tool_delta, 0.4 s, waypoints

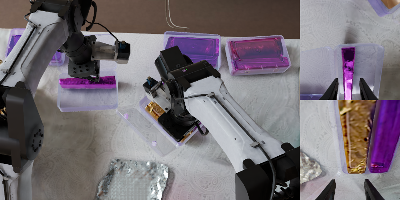R 73 733 244, 1 100 -1, 73 0 68, 46. L -143 735 395, 20 98 -1, 4 -2 -100, 36. Camera 816, 0 92 40, 100 0 0

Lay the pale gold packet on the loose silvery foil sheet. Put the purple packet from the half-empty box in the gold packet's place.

R506512523501500495499 L489499524500500501500
